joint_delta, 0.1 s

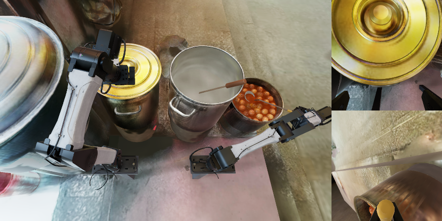R joints -68 165 134 -27 -31 54, 314 -786 130, 65 -23 -73, -66 31 -69, 14. L joints -15 77 97 -84 -7 -15, 273 178 505, 46 0 -89, 2 -100 1, 95. Camera -145 11 1050, 46 -2 -89, -1 -100 2

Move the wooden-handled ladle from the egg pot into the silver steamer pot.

R499451481463496501486
